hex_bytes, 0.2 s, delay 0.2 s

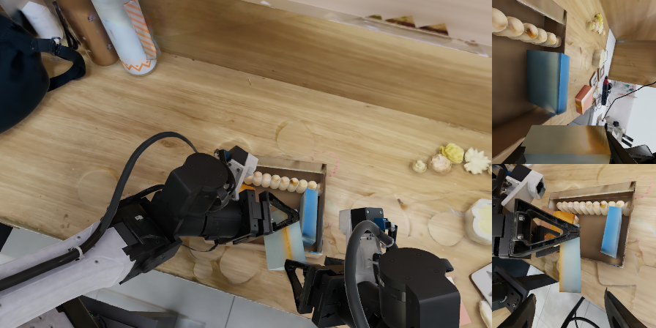R 93 535 63, -43 71 55, 88 46 10, 66. L 54 586 139, 86 50 8, 50 -86 2, 62. Camera 704, 0 93 38, 100 0 0

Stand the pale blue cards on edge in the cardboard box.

8017F980280080080047D7FC7FD804800800800C49
